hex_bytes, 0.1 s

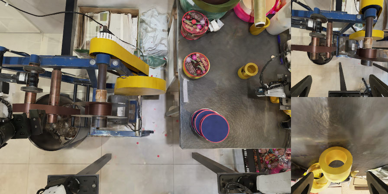R 535 786 126, 25 97 2, 4 -3 100, 85. L -342 590 36, 1 90 43, 100 -3 4, 94. Camera 843, 0 99 14, 100 0 0

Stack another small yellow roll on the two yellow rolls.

8087F982A800800800184800800800800800800000
